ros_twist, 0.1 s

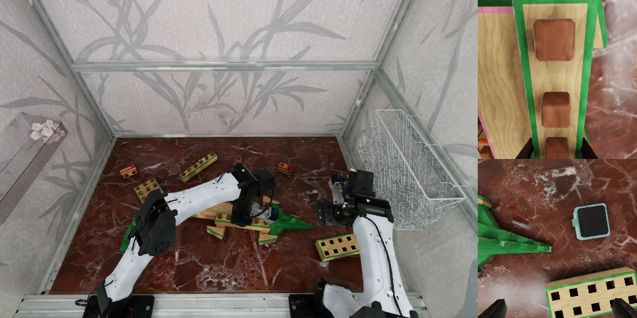R 230 -347 171, 42 0 -91, 0 -100 0, 82. L 252 -67 91, 1 1 -100, -99 15 -1, 31. Camera -130 -57 876, 64 0 -77, 0 -100 -1

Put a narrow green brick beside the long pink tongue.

right_twist: {linear: {x: 0.000, y: 0.000, z: 0.000}, angular: {x: 0.00, y: 0.00, z: 0.00}}
right_gripper: {position: 0.082}
left_twist: {linear: {x: 0.001, y: 0.004, z: -0.003}, angular: {x: 0.00, y: 0.00, z: 0.00}}
left_gripper: {position: 0.000}
